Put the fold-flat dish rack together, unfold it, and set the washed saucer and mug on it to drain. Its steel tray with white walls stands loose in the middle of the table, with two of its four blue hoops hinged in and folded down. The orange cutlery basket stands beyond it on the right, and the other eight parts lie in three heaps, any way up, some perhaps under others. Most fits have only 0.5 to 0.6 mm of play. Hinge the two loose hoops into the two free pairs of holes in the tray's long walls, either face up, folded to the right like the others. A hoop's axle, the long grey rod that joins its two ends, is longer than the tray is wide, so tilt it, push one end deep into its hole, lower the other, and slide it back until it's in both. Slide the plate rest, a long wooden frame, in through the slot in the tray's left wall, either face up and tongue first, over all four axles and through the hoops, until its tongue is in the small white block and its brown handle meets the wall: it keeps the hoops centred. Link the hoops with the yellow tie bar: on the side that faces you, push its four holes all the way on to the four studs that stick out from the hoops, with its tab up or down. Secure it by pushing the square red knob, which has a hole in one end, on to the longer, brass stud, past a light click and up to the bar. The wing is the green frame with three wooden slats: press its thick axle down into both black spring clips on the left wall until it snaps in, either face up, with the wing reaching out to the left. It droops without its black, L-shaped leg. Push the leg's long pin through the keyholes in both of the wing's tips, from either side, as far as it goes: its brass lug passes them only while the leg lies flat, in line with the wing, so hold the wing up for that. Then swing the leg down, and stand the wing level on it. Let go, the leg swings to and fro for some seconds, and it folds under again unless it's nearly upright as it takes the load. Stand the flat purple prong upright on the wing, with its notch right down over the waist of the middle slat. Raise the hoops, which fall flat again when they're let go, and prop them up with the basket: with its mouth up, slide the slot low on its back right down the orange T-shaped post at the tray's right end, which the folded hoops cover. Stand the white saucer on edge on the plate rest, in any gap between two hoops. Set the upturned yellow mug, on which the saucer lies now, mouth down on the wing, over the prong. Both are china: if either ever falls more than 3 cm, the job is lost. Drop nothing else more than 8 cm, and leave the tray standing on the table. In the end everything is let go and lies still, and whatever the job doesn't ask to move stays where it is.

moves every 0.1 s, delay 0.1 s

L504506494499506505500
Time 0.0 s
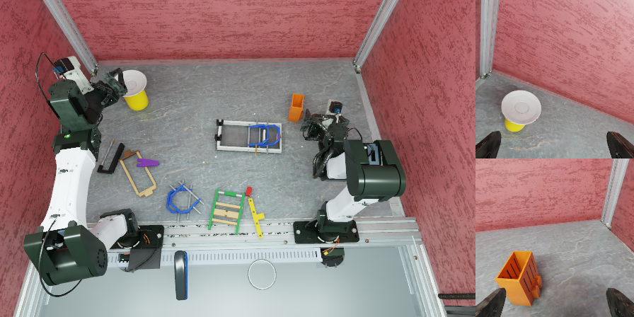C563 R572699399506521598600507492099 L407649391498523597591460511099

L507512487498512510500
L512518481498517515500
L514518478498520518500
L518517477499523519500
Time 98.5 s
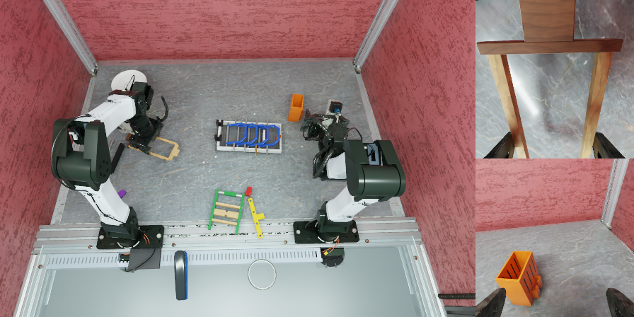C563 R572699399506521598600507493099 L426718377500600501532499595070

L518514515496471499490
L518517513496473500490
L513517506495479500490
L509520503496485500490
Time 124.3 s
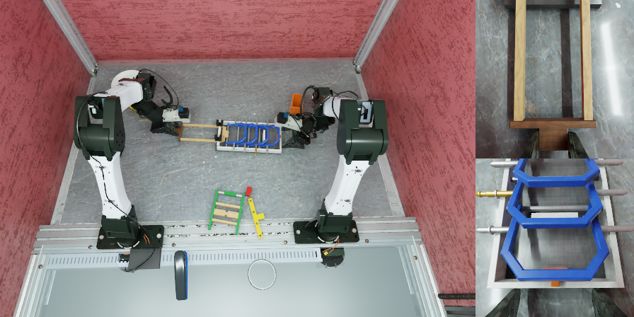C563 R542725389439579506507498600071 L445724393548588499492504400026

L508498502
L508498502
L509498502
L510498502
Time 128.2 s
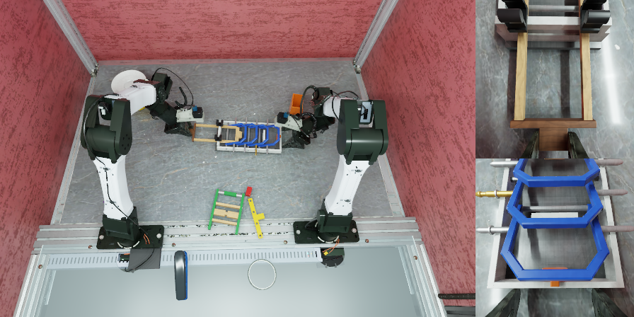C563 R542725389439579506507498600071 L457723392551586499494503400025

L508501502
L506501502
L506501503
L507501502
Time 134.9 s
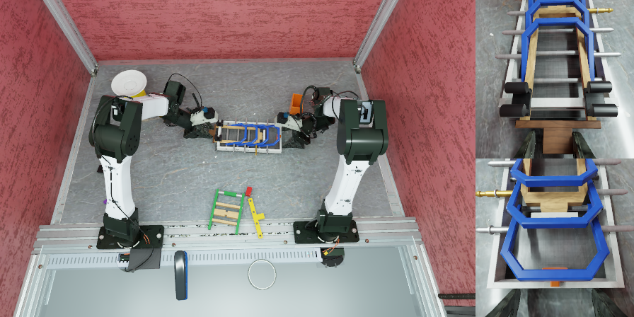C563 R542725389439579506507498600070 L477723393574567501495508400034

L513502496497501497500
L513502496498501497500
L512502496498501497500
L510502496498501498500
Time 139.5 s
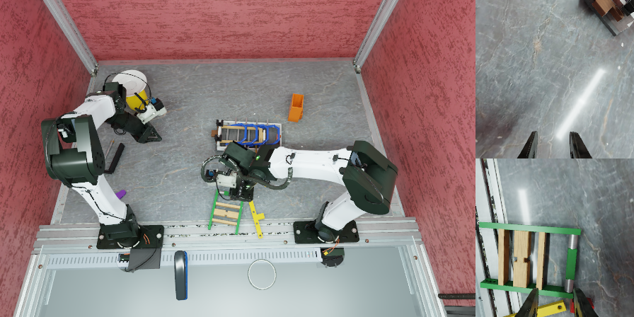C563 R495716329472596499512505599035 L428714381546588513564478426029

R494495520509508501500 L435500473485477519500
R494495519509506501500 L432497473486476520500
R495495518508505501500 L447496476489483517500
R495495517508504501500 L447494477489483517500
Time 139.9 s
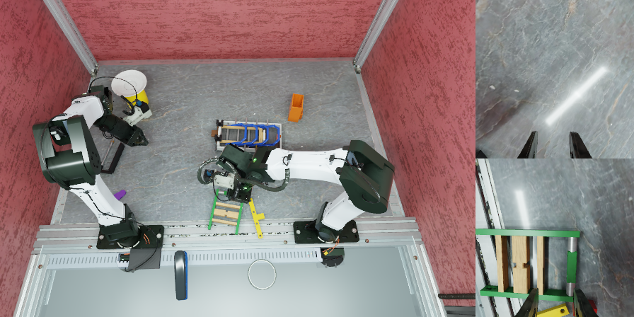C563 R495716330472596501516504599035 L416716377537592511577476441029

R495495515507503501500 L445492477488482517500
R496496511505502501500 L450492479490485516500
R499498507503501500500 L451493477490485516500
R500501503 L455495475489486515500
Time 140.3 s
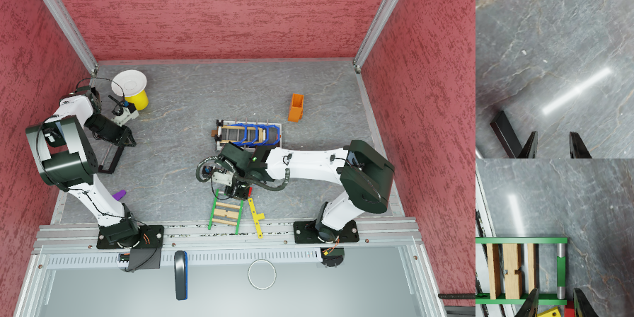C563 R493715333470595507518498598035 L406715374528596508587478455029

L454495475488486515500
L459494478490488513500
L464499479490490512500
L469505477490491511500
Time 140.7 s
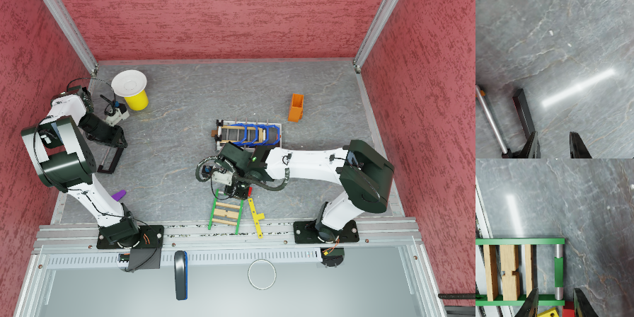C563 R494715334470595508518498598035 L399714373522597507592481465029

L470507477490492511500
L471507478490492510500
L472508478491493510500
L472509479491493510500
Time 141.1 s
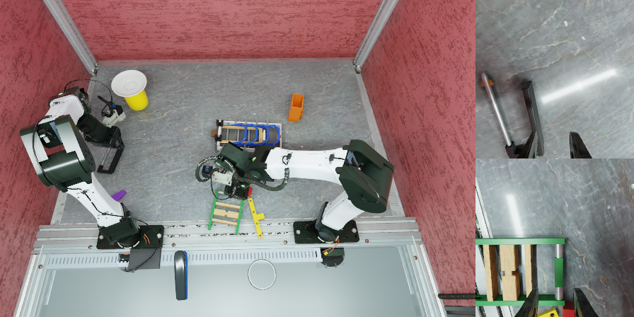C563 R494715334471595508518498598035 L396716371519598504594483471029

L472508479492493510500
L474508478491494509500
L476507478492495509500
L478505479492496508500
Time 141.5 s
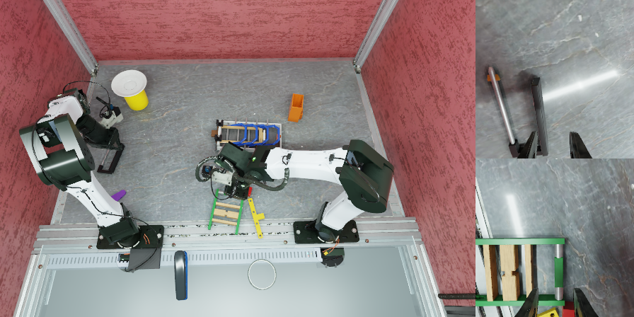C563 R494715334471595508518498598035 L394717371517598503595484474029

L480504479493496508500
L480503480493496508500
L480503480493497507500
L480502480493497507500
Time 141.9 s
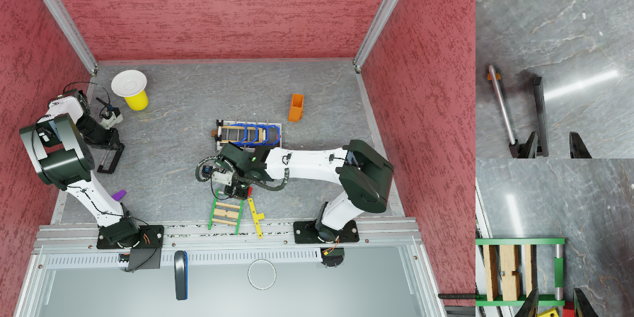C563 R494715334471595508518498598035 L393718370517599503596485475029

L483501482493498507500
L489501485494499506500
L494499490496500504500
L497498494498500502500
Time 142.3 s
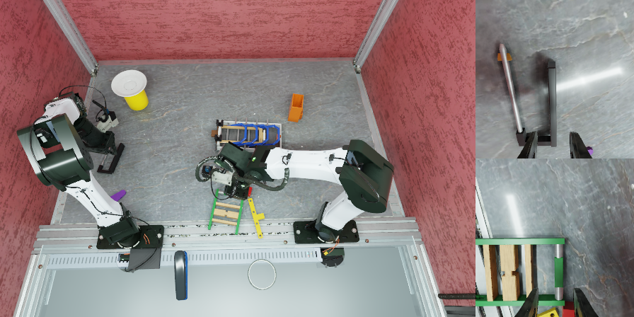C563 R494715334471595508518498598035 L389719366512599497597488478029

L498497498
L499497500
L500497501
L500497502
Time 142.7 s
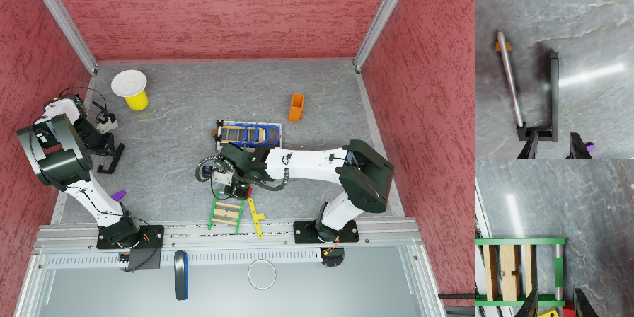C563 R494715334471595508518498598035 L389719365511599496597488479029

L500497502
L500498502
L500499502
L501499502
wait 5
L502506502501501500500
L503511503
L504515504502501501500
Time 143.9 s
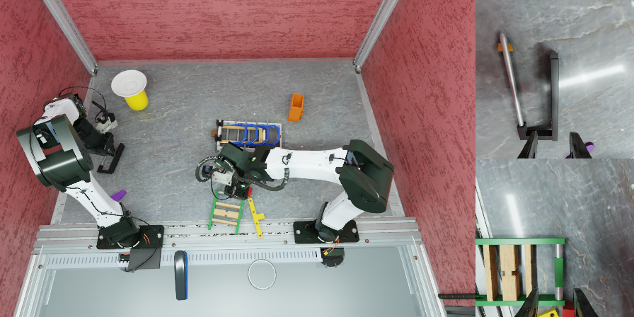C563 R494715334471595508518498598035 L389719365511599497597488479029

L504517504
L503516503
L503515503
L504515501
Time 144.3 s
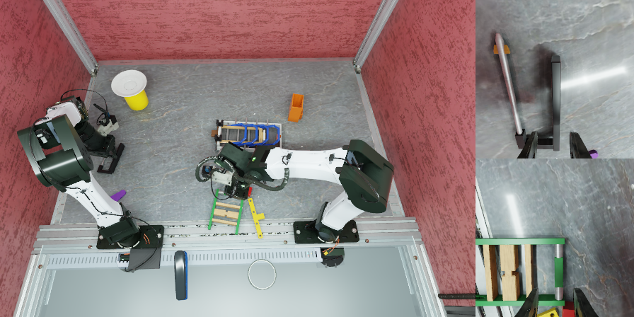C563 R494715334471595508518498598035 L389722366510599499597490478029

L505516500499500500500
L505515500
L504513501
L503511500
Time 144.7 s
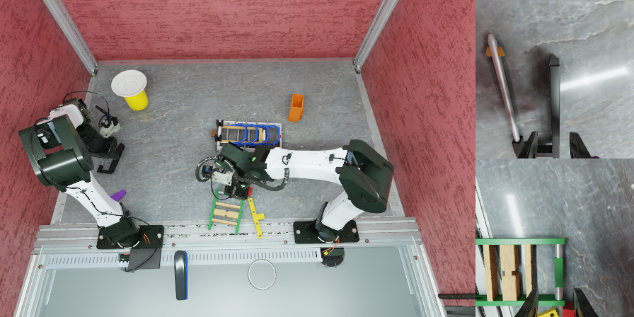C563 R494715334471595508518498598035 L389724365510600499597490478029

L503510500
L504510499
L504510499497500499500
L504510499497500499500
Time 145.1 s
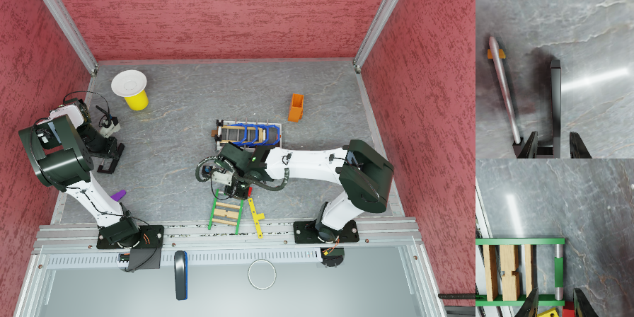C563 R494715334471595508518498598035 L390724366510600500597490478029

L503509499497500499500
L502507499
L501503499
hold
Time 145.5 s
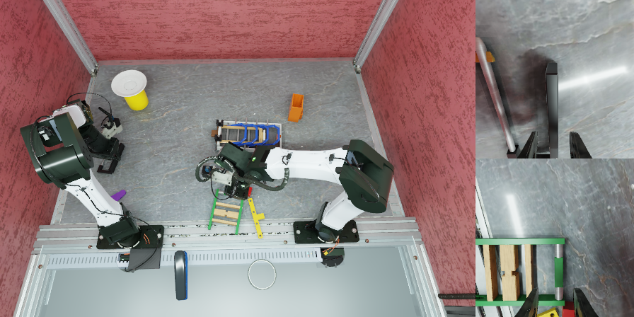C563 R494715334471595508518498598035 L390726366511599498597489478029

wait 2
L499502500
L498504500501500499500
L499505500
L499505499500500499500
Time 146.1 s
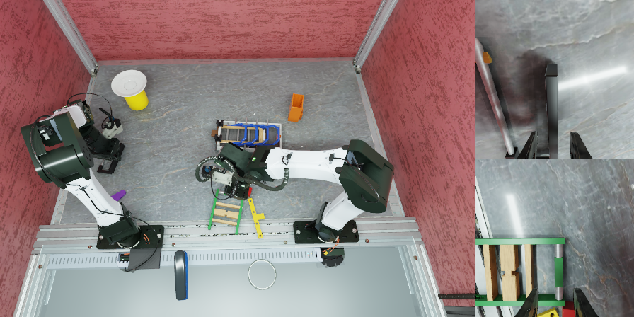C563 R494715334471595508518498598035 L391727365511599497597489478029

L500503500
hold
L499500500501500499470
L499499500501500499470
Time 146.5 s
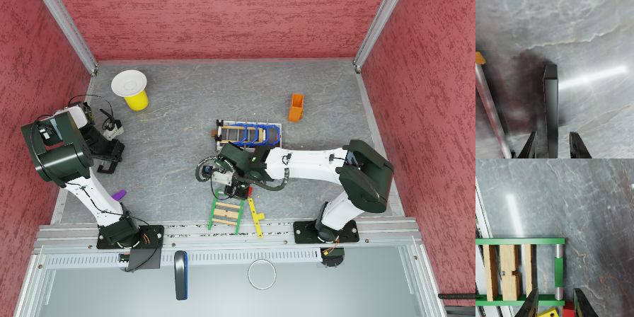C563 R494715334471595508518498598035 L391728365511599497597488478011

L499499500501500499489
L500499500500500500493
L500499500500500500493
L500499500500500500493
L502491496498500499493
L504482491496500498493
L502468496498500499493
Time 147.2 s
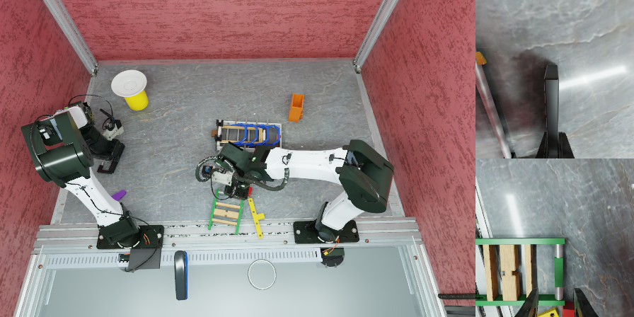C563 R494715334471595508518498598035 L391728365512599496597487478008

L497456504502500501493
L496461507504500502493
L497472504504500502493
L499485497
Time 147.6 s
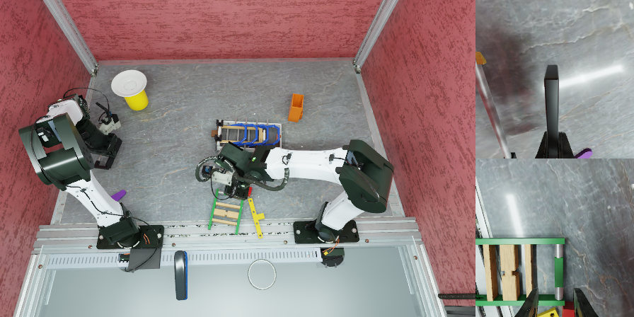C563 R494715334471595508518498598035 L391719366512599497597488478008

L500490496
L499490498
L498490499
L498491500
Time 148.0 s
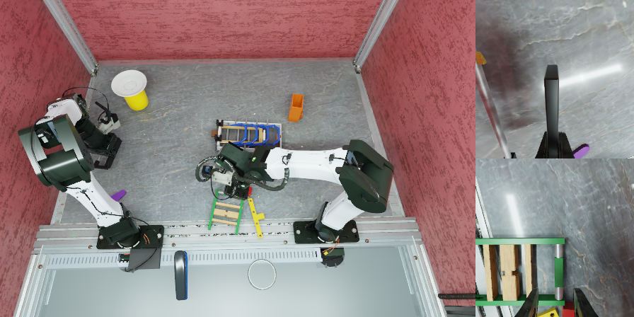C563 R494715334471595508518498598035 L391719365513599496597487479008

L498493501
L498496502
L498498503
L498499502
